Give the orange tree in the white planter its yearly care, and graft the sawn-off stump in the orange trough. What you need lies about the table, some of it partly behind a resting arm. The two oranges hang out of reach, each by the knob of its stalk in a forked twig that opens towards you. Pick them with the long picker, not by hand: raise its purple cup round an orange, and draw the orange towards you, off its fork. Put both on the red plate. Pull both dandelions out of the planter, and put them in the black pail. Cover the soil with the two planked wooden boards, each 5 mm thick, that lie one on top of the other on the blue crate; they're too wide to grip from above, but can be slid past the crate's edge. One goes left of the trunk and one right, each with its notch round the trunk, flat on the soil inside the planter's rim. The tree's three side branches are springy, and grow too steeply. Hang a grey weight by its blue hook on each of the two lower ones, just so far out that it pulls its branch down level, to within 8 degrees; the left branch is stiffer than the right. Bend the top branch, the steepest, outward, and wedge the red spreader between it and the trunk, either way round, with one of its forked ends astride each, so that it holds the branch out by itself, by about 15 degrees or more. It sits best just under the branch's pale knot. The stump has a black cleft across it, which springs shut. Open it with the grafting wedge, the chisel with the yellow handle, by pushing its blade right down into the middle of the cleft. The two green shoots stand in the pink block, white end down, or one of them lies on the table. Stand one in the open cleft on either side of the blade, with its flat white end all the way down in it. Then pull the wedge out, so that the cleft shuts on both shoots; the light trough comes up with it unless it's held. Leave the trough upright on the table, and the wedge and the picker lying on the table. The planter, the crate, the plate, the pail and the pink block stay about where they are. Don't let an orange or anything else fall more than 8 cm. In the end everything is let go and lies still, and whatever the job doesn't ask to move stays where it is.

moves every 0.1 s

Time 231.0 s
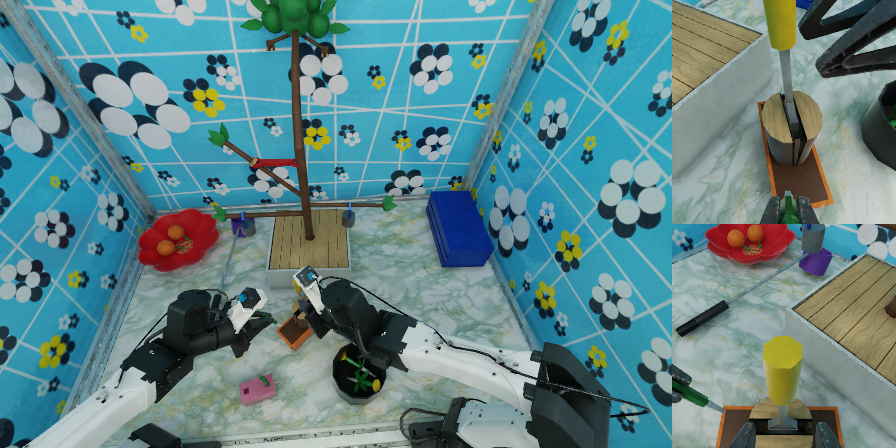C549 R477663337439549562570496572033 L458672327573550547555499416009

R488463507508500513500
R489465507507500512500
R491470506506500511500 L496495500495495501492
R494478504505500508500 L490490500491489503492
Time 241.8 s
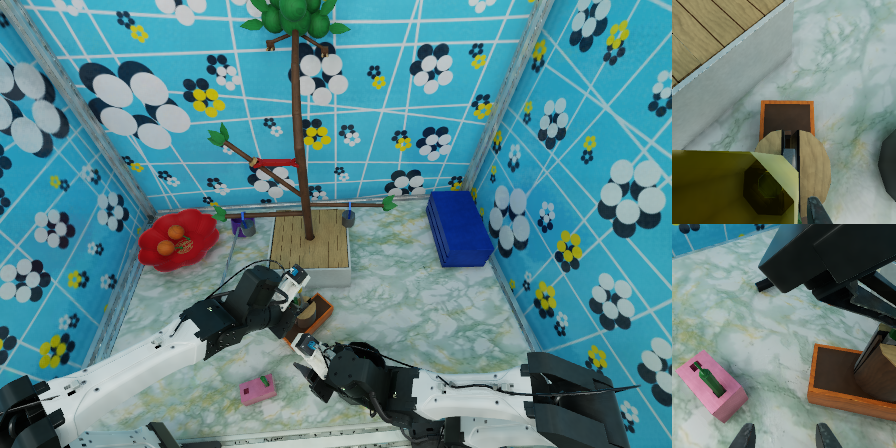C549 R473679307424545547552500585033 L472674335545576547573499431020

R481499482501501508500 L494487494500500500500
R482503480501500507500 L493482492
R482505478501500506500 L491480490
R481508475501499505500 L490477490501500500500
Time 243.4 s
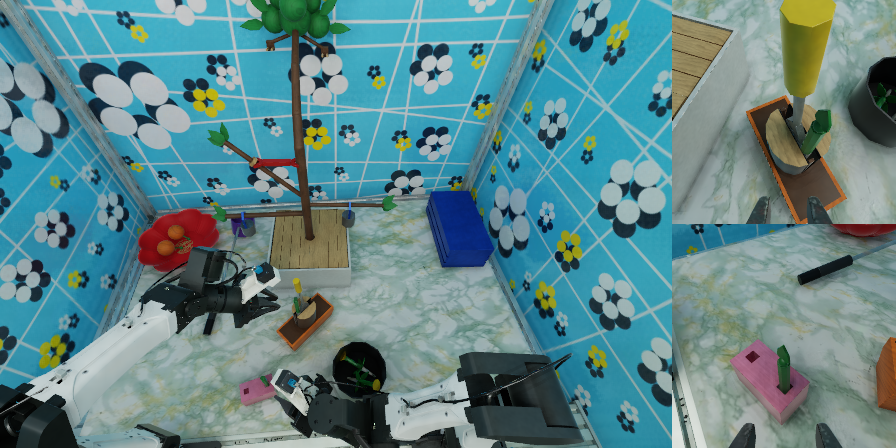C549 R464686294420542543548501588033 L461671337576561520529495405020

L500496521511527489500
L501493517509521490500
R501502500 L502492511506516492500
R501502500 L501493510503512493500
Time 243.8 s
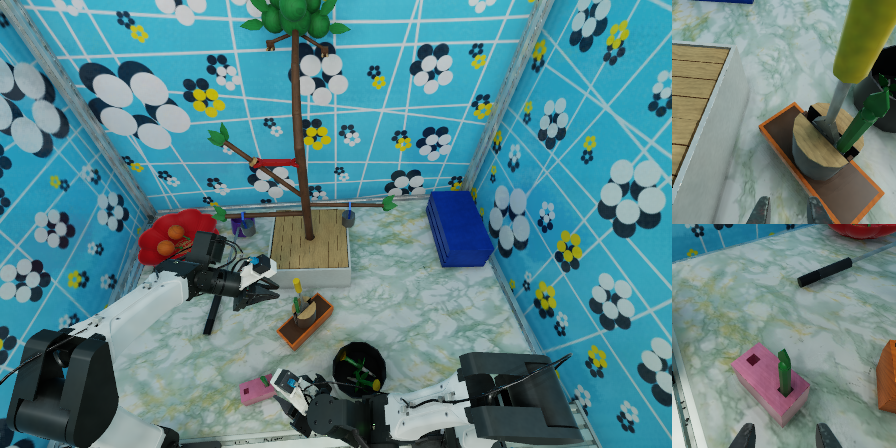C549 R464686294420542543548501588033 L460672345583555510512500401020

R501502500 L499495509501509494500
R501502500 L499496507500507495500
R501502500 L500495504500505495500
R501502499 L500494503500504495500
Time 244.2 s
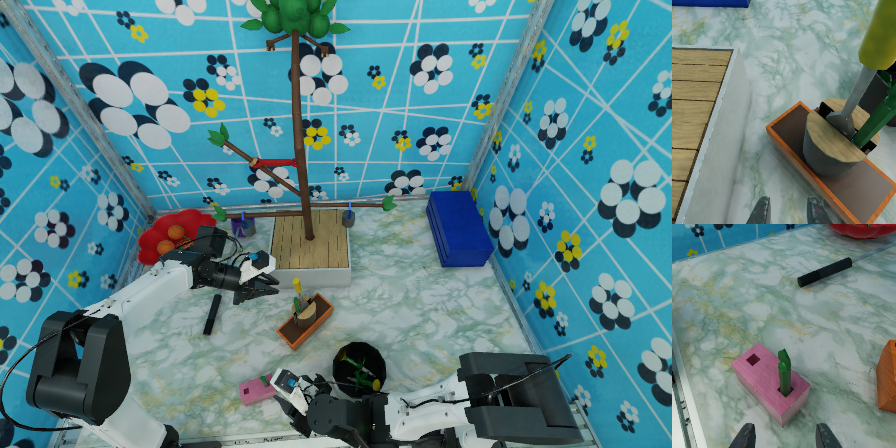C549 R464686294420542543548501588033 L460674347584554506507500400020

L500494504500503495500
L500494507499502496500
L500494509499502496500
L500494507499502496500
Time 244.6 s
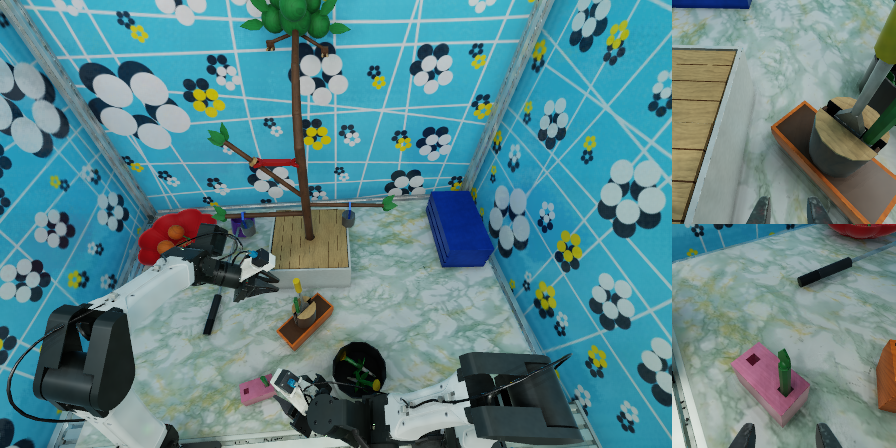C549 R464686294420542543548501588033 L459674350584553506507500400020

L500494504499502496500
L500493500499502496500
L501492499499502496500
L501492500499502496500
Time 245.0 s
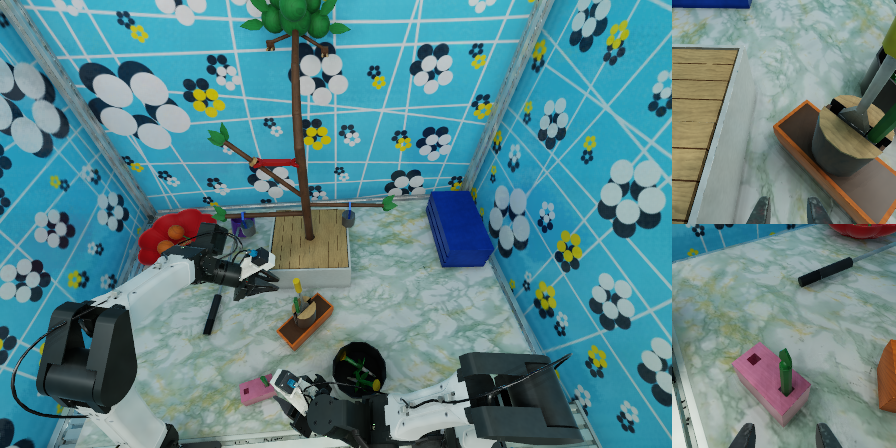C549 R463686294420542543548501588033 L459674350585553505506500400020

L501492500499502496500
L500494500499501497500
L500497499
L501499498
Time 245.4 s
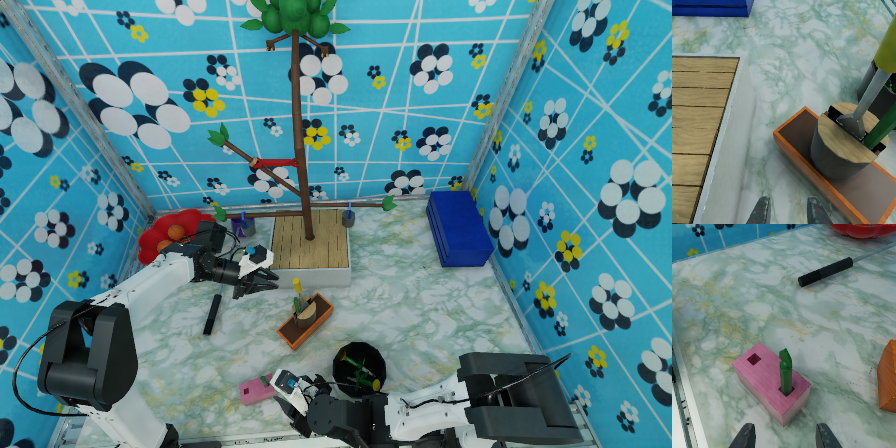C549 R463686294420542543548501588033 L459673350586550504505499400020

hold
hold
hold
R493502503501499501500
R485502506501498502500
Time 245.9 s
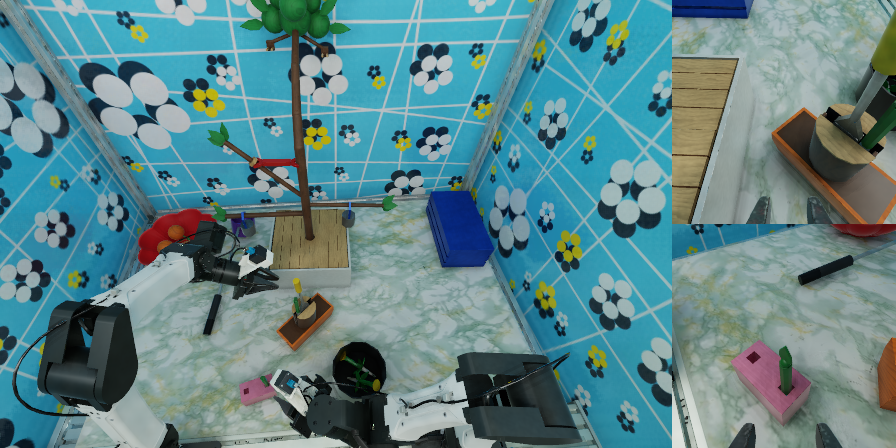C549 R463688294421543543548500588033 L459673350586550504505499400020

R479504509
R475497510500498504500
R475491511501499506500
R478489509501499507500
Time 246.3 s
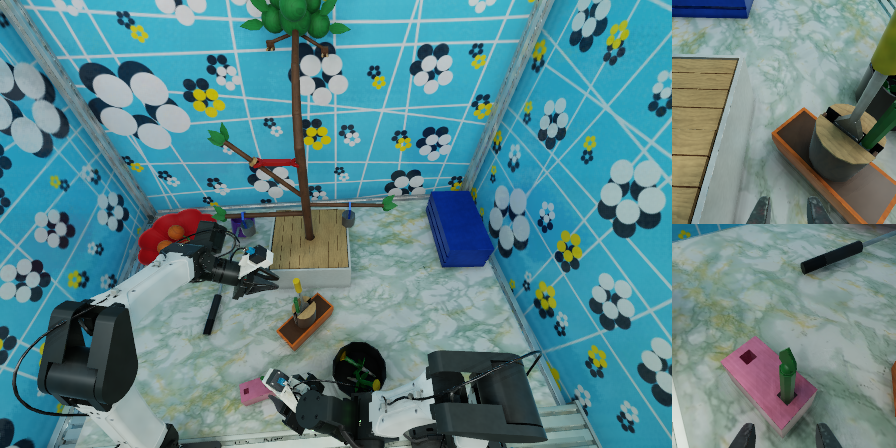C549 R459693296422546542547499588033 L459673350586550504505499400020

R482491508501499506500
R484492508501499505500
R484491508501500505500
R484490508501500505500
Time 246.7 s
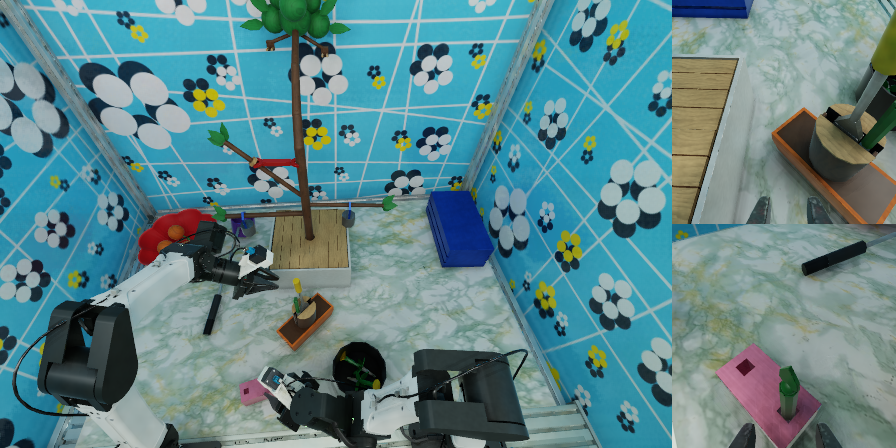C549 R456694297422546542547499588033 L459673350586550504505499400020

R487490507501499505500
R488490508501500505500
R488491508501500504500
R488491506501500504500
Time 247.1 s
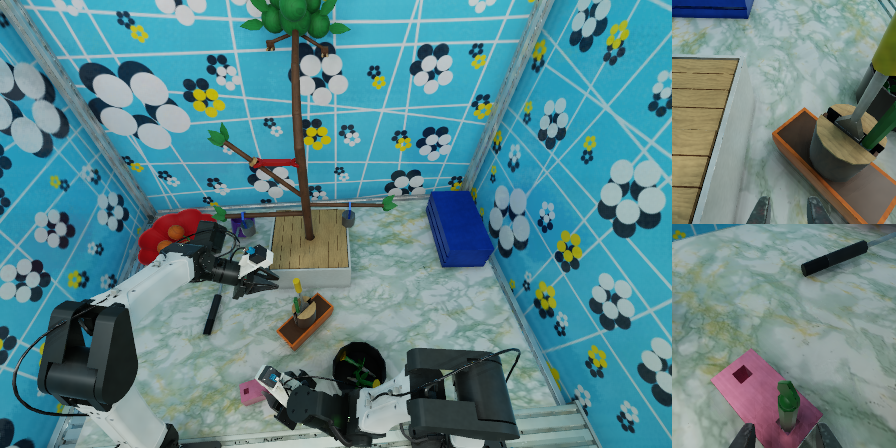C549 R455695299422546543548499588033 L459673350586550504505499400020

R490490506501499504500
R493490505501499504500
R493490505501499504500
R493489504501499504500
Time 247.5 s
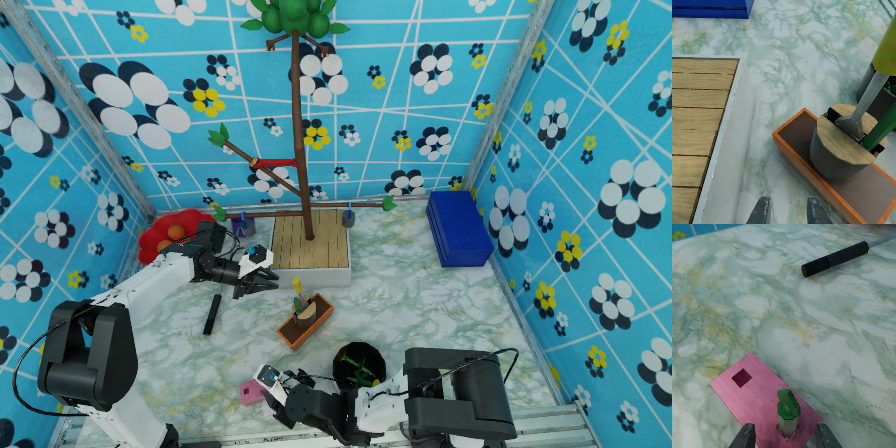C549 R454695299422546542548499588033 L459673350586550504505499400020

R493489504501499504500
R494490504501500504500
R495492502501500503500
R497495501
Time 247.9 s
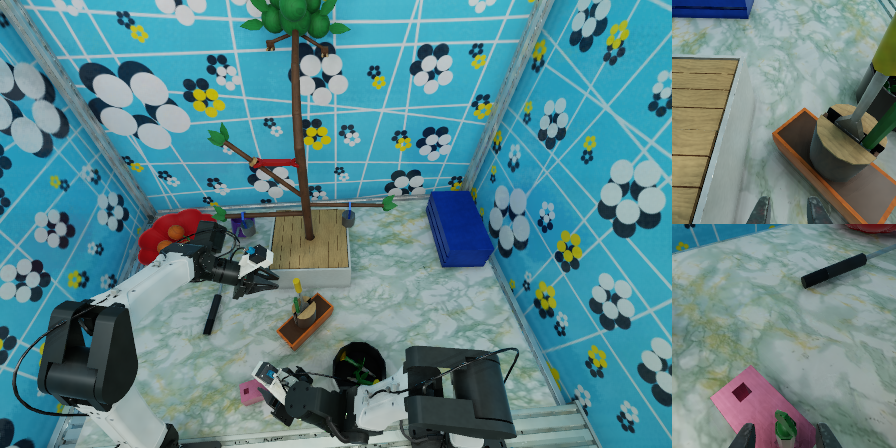C549 R453693300420543543547500588033 L459673350586550504505499400020

R499498500
hold
hold
hold
R500500500500500500467
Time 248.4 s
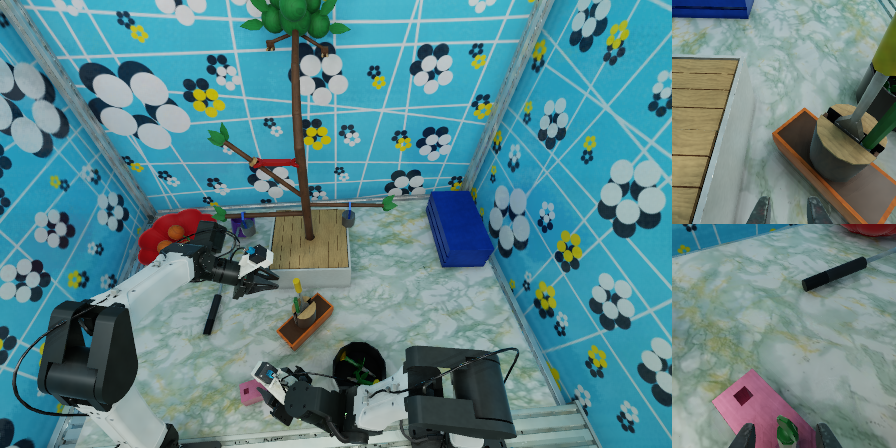C549 R452692300420542543547500588024 L459673350586550504505499400020

R500500500500500500467
R500501500500500500485
R500501500500500500492
R500500500500500500492
R500501500500500500492
R502499500500500499492
R503498500500500498492
R503494500499500497492
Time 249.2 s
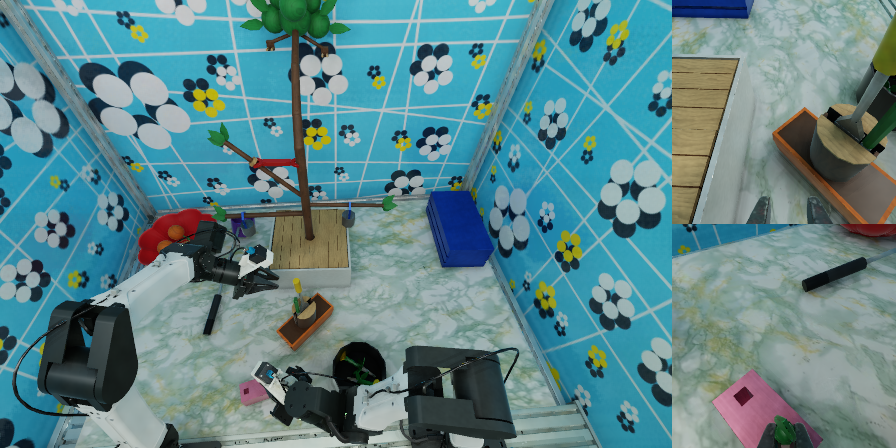C549 R452692300420543543547500588008 L459673350586550504505499400020

R504490500499500496492
R504484500500500497492
R504480500
R504480500
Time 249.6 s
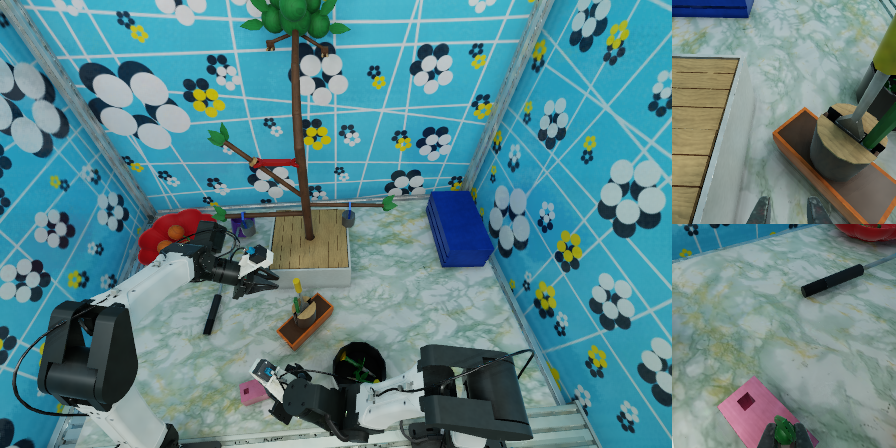C549 R453688300420543543547500588008 L459673350586550504505499400020

R504481499500500497492
R504476499500500497492
R504471499
R509470499500497497492
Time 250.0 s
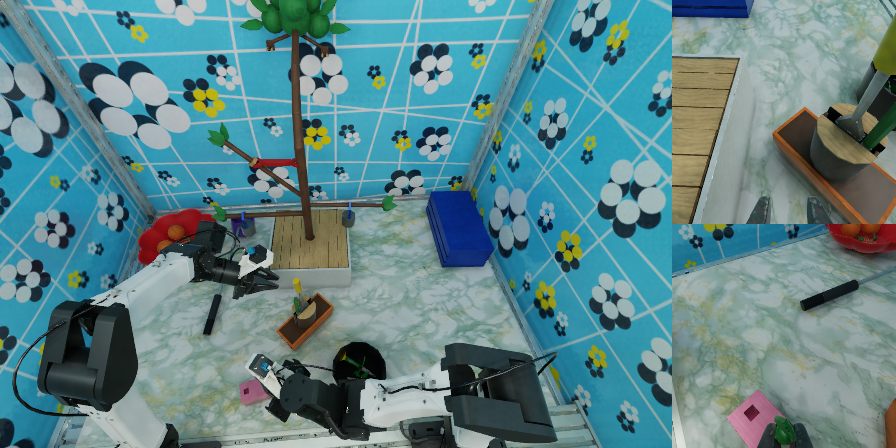C549 R452680300420543542547500588008 L459673350586550504505499400020

R513472498500493497492
R526478497500487497492
R536481495500482497492
R540487492500480497492
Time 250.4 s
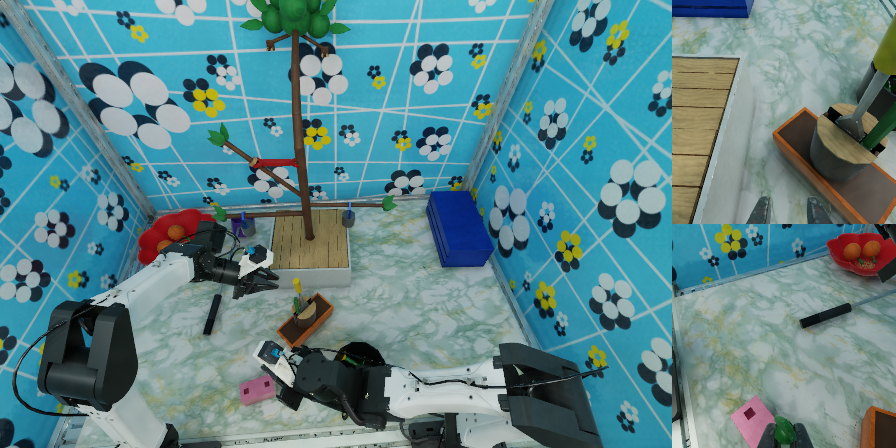C549 R459668302415539536539500592008 L459673350586550504505499400020

R542493492499478497492
R540497494499477497492
R541499497498476497492
R538497501499476498492
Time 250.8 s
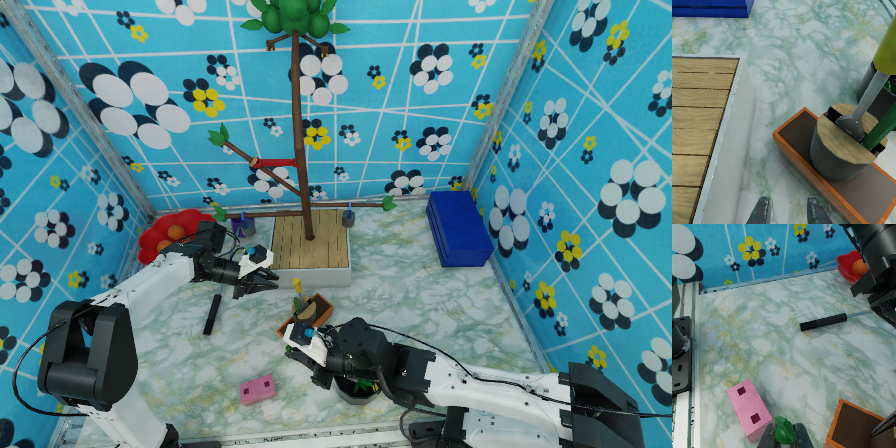C549 R471661307410536524526499597008 L459673350586550504505499400020

R533497503499475500492
R530498505499474501492
R522497498498476501492
R515492502499480503492
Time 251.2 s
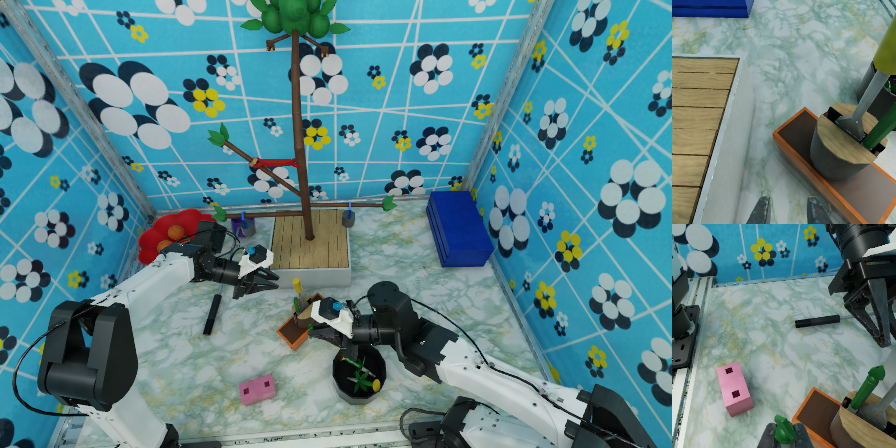C549 R481659315407534512513498599008 L459673350586550504505499400020

R512489507499484504492
R513490517499487505492
R511493515498490503492
R505494515497490503492
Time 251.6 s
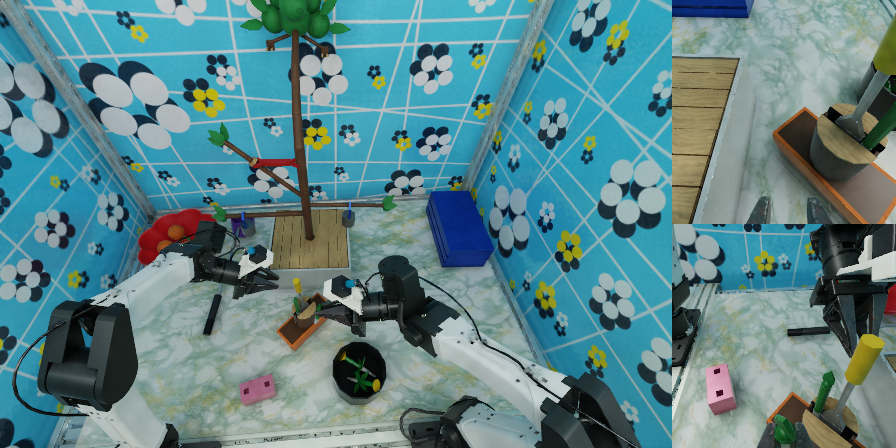C549 R484655325405529507506496600008 L459673350586550504505499400020

R501495518496491502492
R501496527495493501492
R501498521495494501492
R496500516495493500492
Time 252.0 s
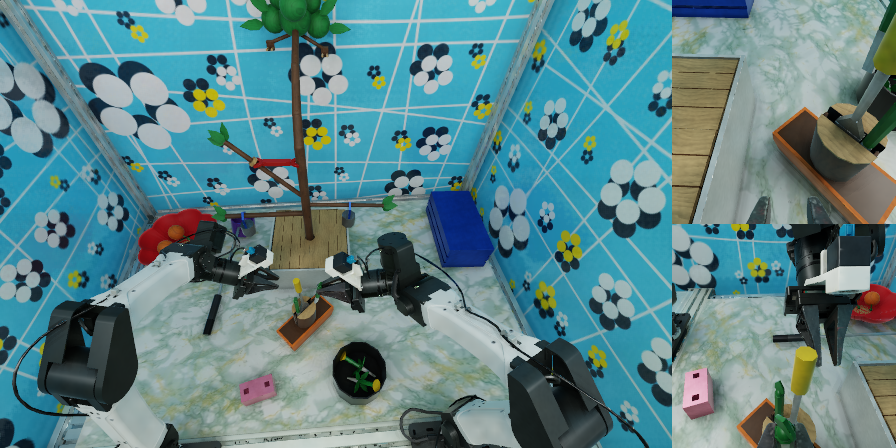C549 R484653336404527505504496600008 L459673350586550504505499400020

R491503511495493500492
R489504512495494499492
R491506510494495499492
R496504503495495499492
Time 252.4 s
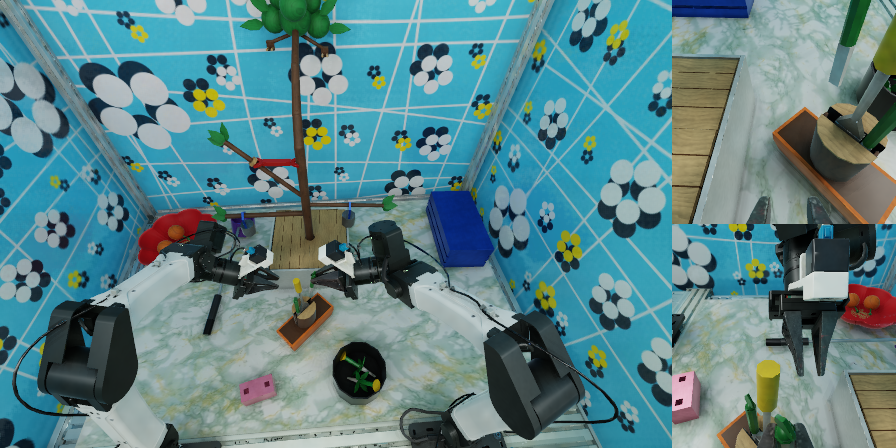C549 R481654343404527502501496600008 L459673350586550504505499400020

R497507497496496498492
R497511492496497497492
R496514492496498496492
R496514492496498495492
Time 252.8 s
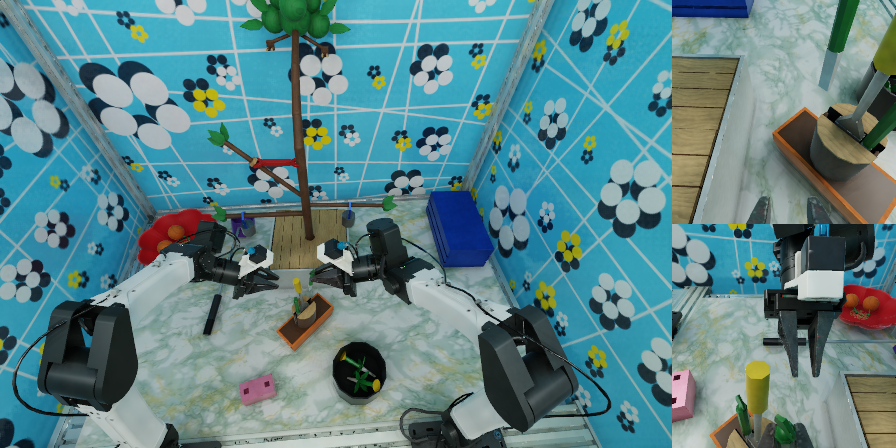C549 R480655344404528502500494600008 L459673350586550504505499400020

R496515491497499495492
R496515489497498495492
R496514488496498495492
R497515489495499495492
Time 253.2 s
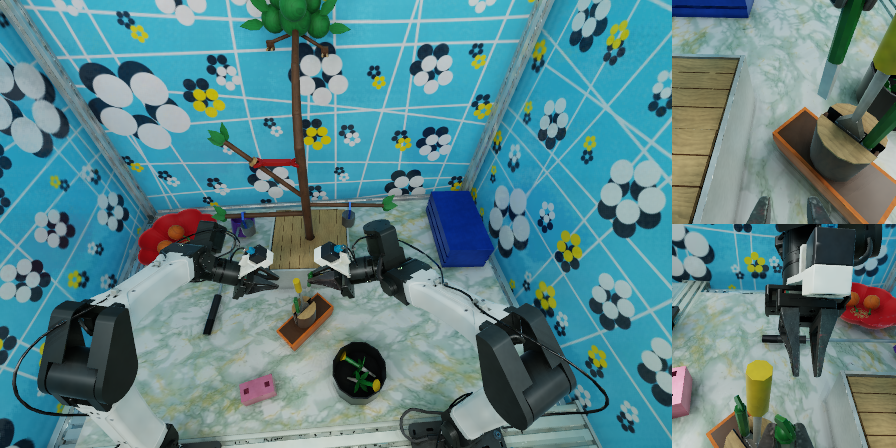C549 R479656344404529502499492600008 L459673350586550504505499400020

R498515488494499495492
R499515489494499495492
R500514489494499496492
R501514490494499496492
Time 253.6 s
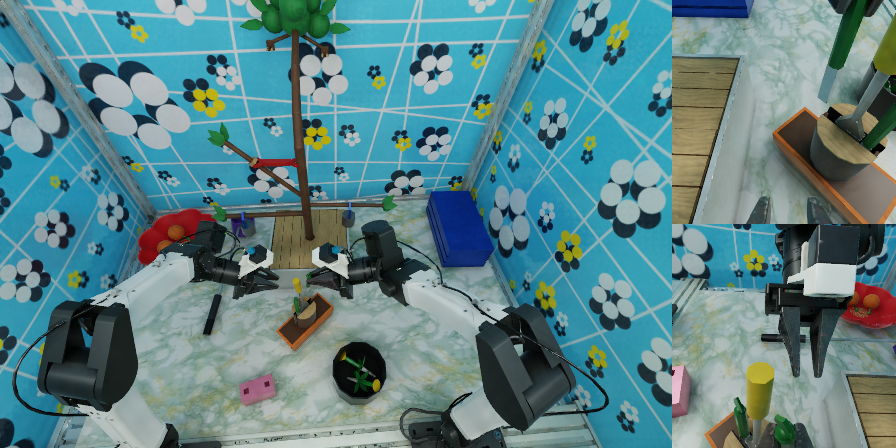C549 R478656344405530502500491600008 L459673350586550504505499400020

R501514489493498496492
R501514489493498496492
R501514489493498496492
R501512490494499496492
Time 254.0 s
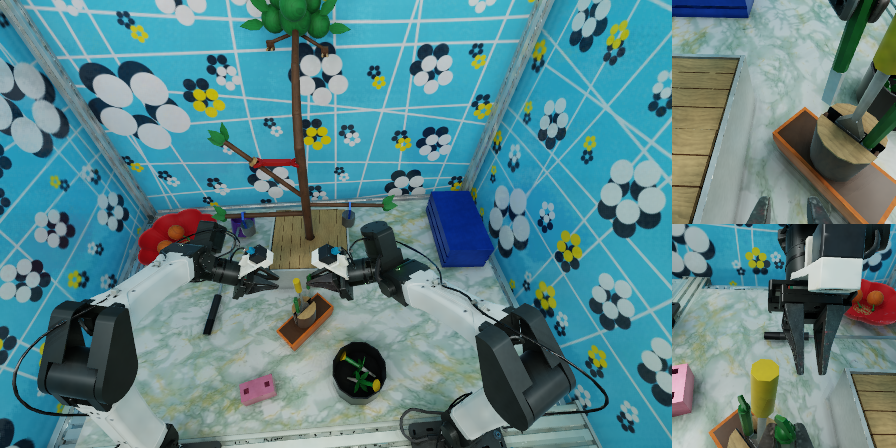C549 R478657343405531501499493600008 L459673350586550504505499400020

R501510492495499497492
R501507495497499498492
R501503498
hold
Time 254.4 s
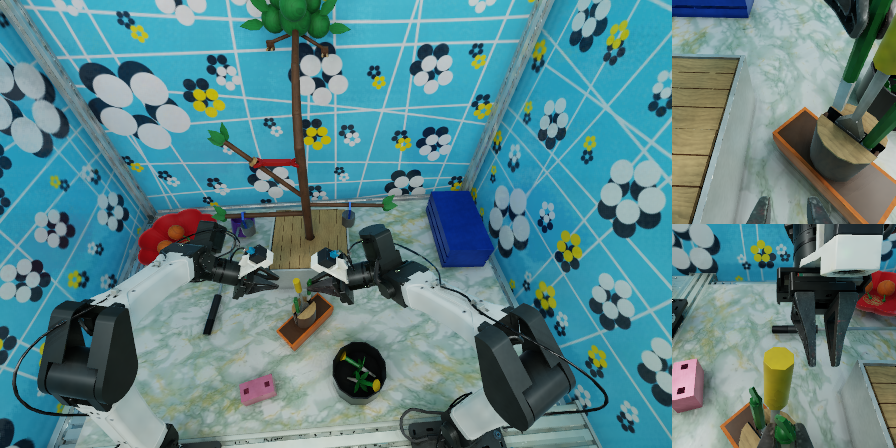C549 R478660341406534499498497600008 L459673350586550504505499400020

hold
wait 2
R500501501
R500502501499500500492
R500504502
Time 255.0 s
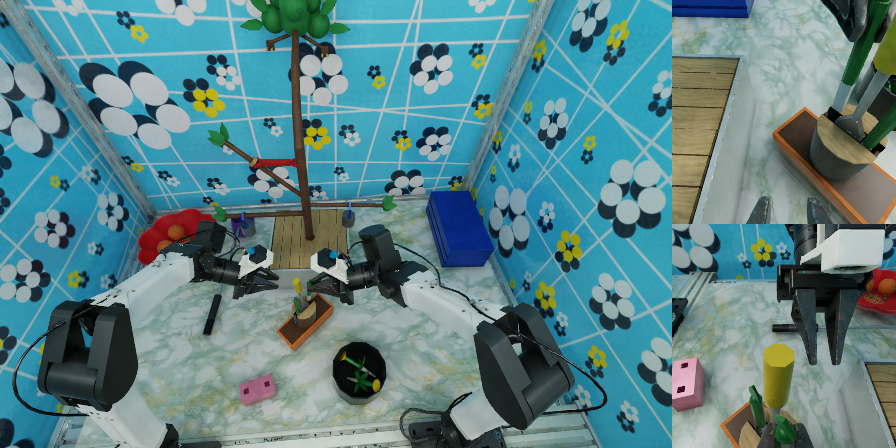C549 R478660341406534499498497600008 L459673350586550504505499400020

R500504502498501500492
R500504503
R500503503
R500502504499501500492
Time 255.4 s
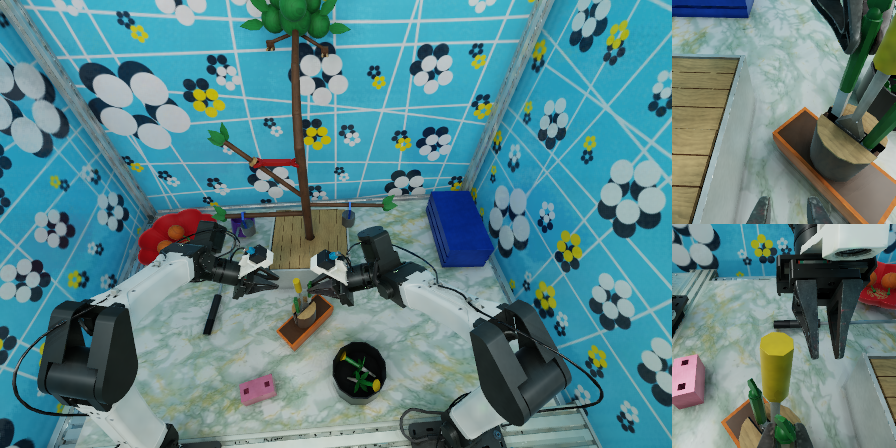C549 R478662341406535498498499600008 L459673350586550504505499400020

R500502504
R500502504
R500502504
R501501503
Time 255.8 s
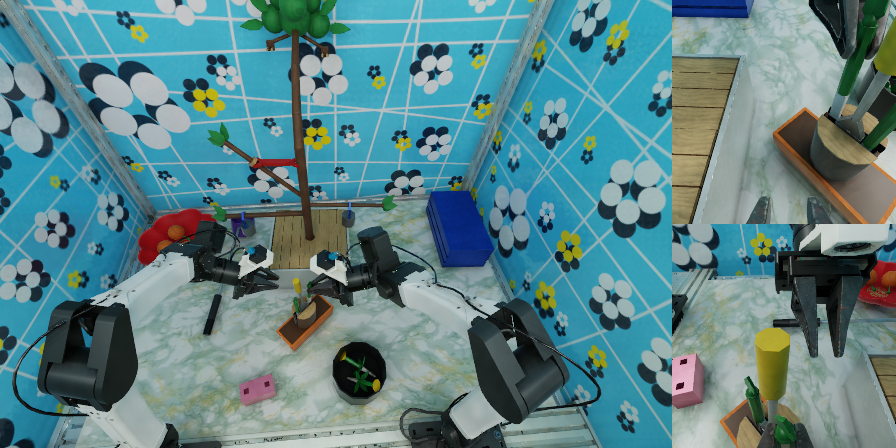C549 R478663341406535498498500600008 L459673350586550504505499400019

R501499503
R501498502
R500498502
R500498501
R500498501
R500498501
R500498501
R500498501
R500498501
R500498501
R500498501
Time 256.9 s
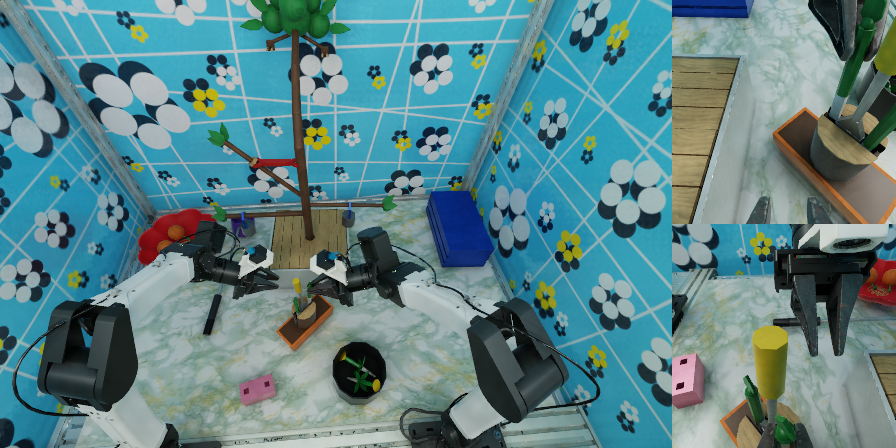C549 R478663341406535498498500600008 L459673350586550504505499400019

R500498501
R500498501
R500498501
R500498501
R500498501
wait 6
R499498500
hold
R499499501
R499501501500500500492
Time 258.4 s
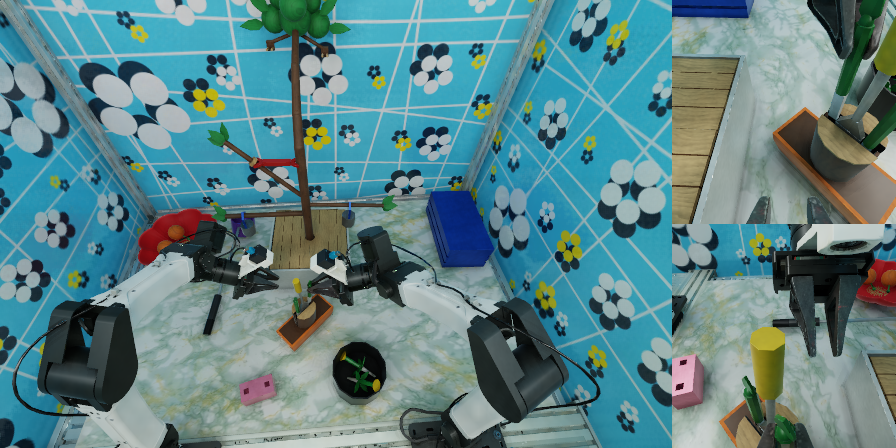C549 R478663342406535498498500600008 L459673350586550504505499400019

R499503501
R499507502498500500492
R499509501
R499510501497500499492
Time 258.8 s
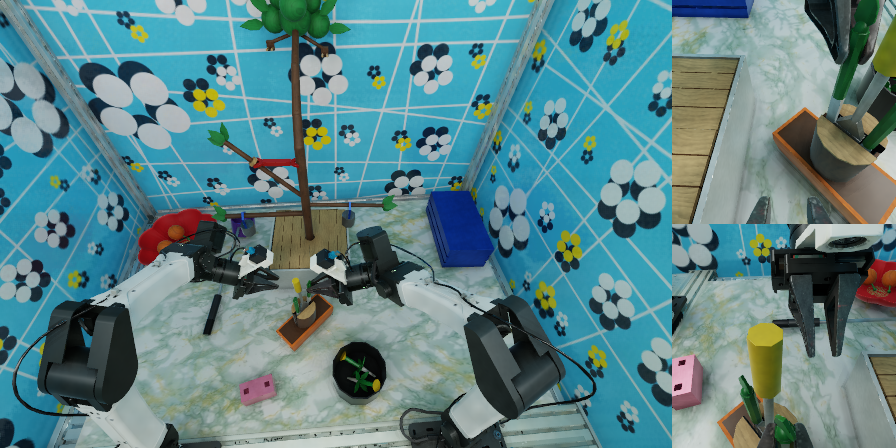C549 R478664342406534498498501600008 L459673350586550504505499400019

R499511500498501498492
R499512499499501496492
R499511499500501496492
R498512499500501495492
R498514499500501494492
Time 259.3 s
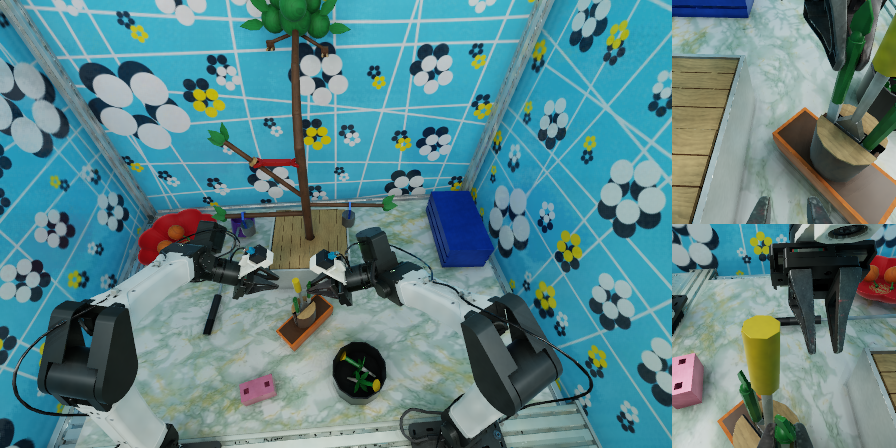C549 R478665342406535497498502600008 L459673350586550504505499400019

R498515499500501494492
R498515499501501494492
R497514499501501494492
R497515499501501494492
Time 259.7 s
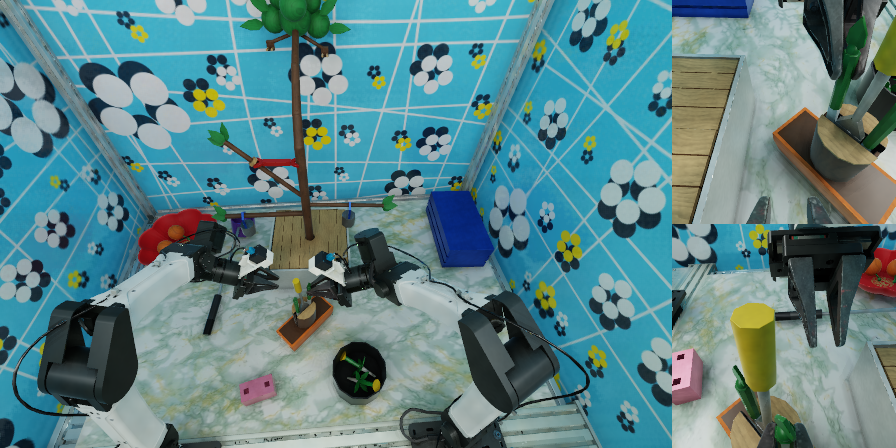C549 R478667342407537497498503600008 L459673350586550504505499400019

R498514499501501494492
R498513499500501495492
R498512499500501495492
R498511499500501495492
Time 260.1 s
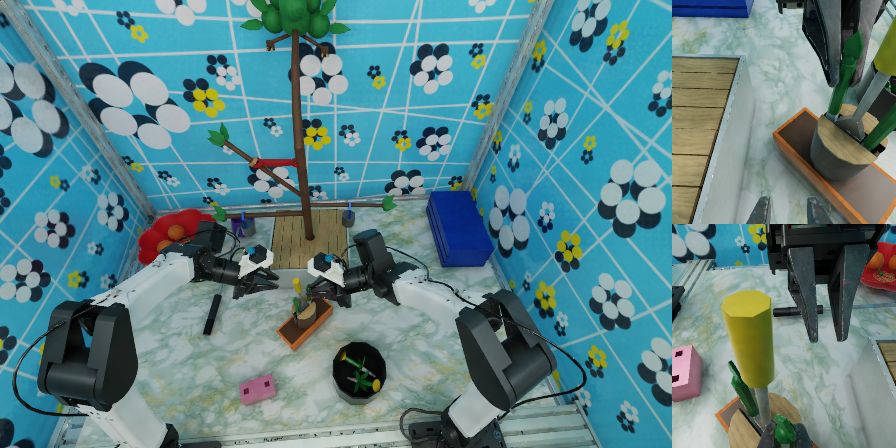C549 R477669342408538497498503600008 L459673350586550504505499400019

R498510499501501496492
R498509499501501496492
R499509499501501496492
R499508499501501496492
R499509499501501496492
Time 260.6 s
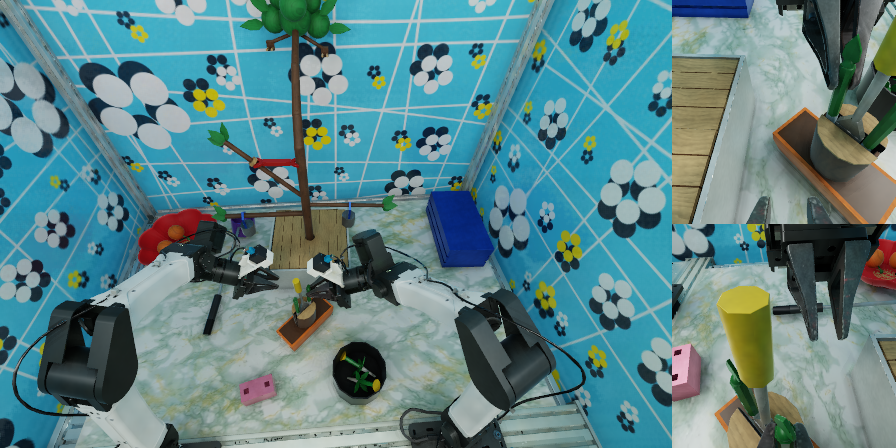C549 R477670342408540497498503600008 L459673350586550504505499400019

R499507499501501497492
R500506499
R500504499
R501503499
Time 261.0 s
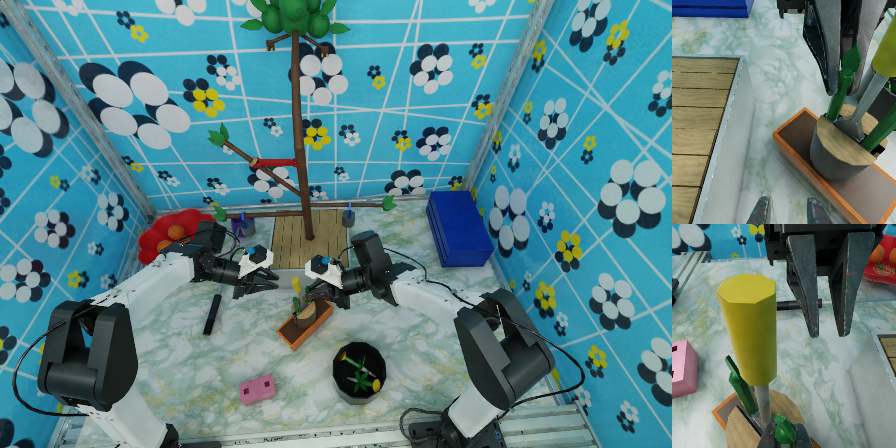C549 R477670342409541498499502600008 L459673350586550504505499400019

R501503499
R501503499
R501502499
R501502499
R501503499
R501502499
R501502499
R501502499
R500500500
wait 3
R500500500500500500514 L498500502502495500540
R500500500500500500509 L496499505503489499540
R500500500500500500507 L492499501503483500540
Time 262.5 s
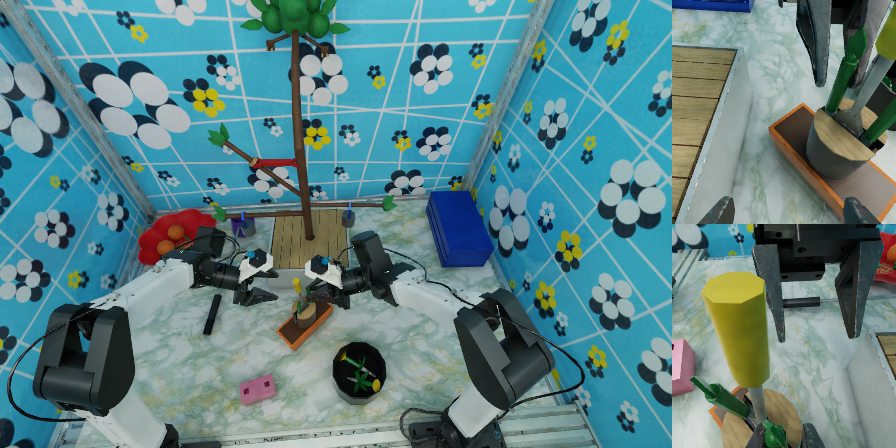C549 R477671343409542499500501600018 L459675348586551507510496401063

R500498499 L490494501505479500525
R505497498 L489493498505478500516
R510496497498498501500 L489495497505477500500
R516494497 L490499496504476500500
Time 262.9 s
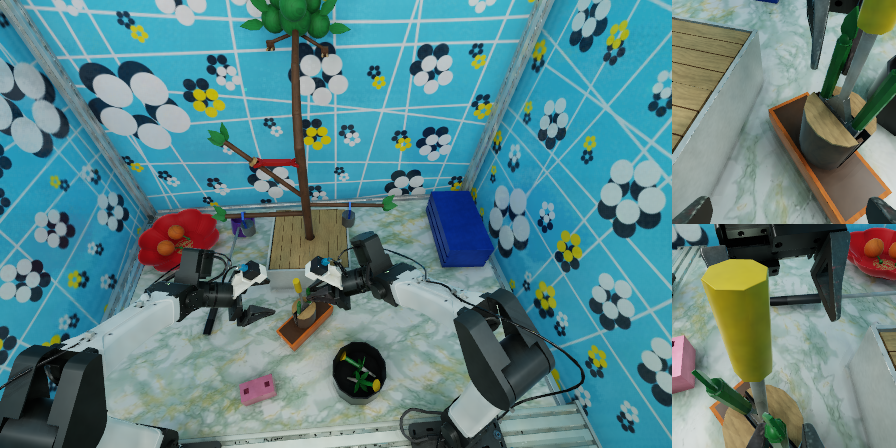C549 R478672342410543498499502600018 L455677342582552524530496405083

R521489496498498501500 L490501495503476501500
R523482499500499502500 L492502493503475501500
R522475500502500504500 L493503491504475501500
R514468502502508505500 L493506488503473501500
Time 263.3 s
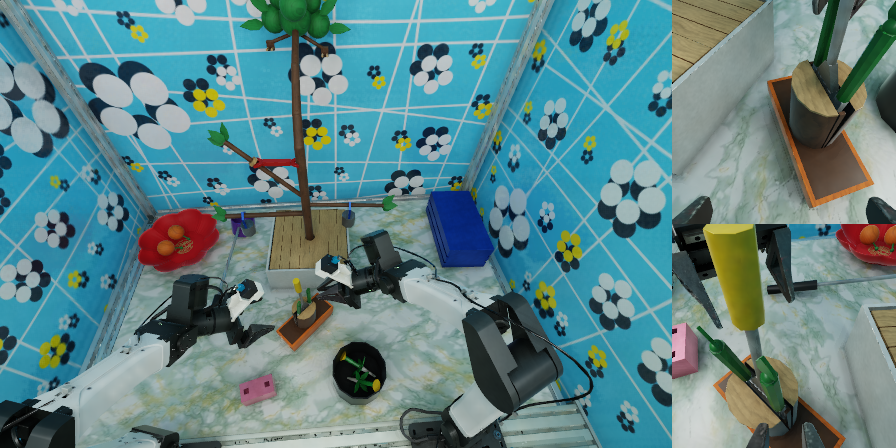C549 R484671343411545500502503600018 L453682333574555538548495413083

R508465504500516505500 L492508487502472501500
R504469500500522503516 L493506488504471501500
R503472501501528502516 L493505489506470501500
R500474499502530501510 L504502490508478498500
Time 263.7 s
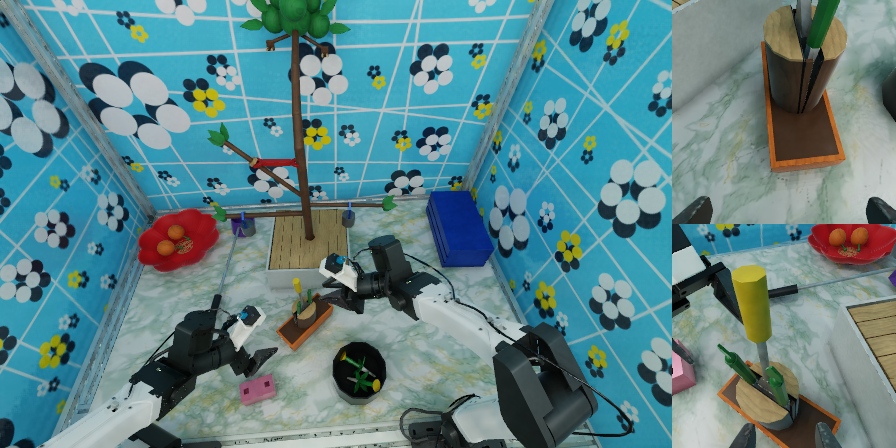C549 R486666340413546516520504598032 L454688322564558551564497423083

R501474502502532502500 L512499493509484496500
R501470506503534503500 L515498507509489495500
R502469508504535503500 L515497518509491495500
R499468505505536504500 L511495526508491495500
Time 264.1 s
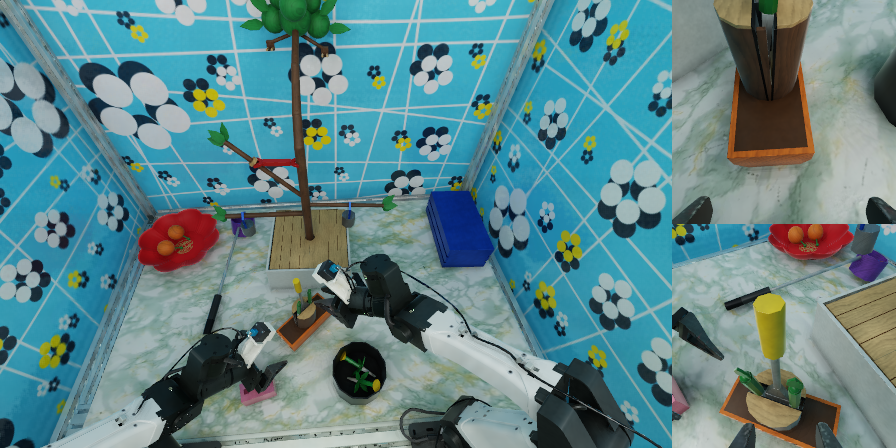C549 R484662336422549539544501590033 L458694318560558554568498427083

R497469504505534504500 L508496524507493497500
R500475505504529505500 L507490519508495496500
R501477510503524505500 L507486517508496496500
R501475511503519506500 L506487514507497496500
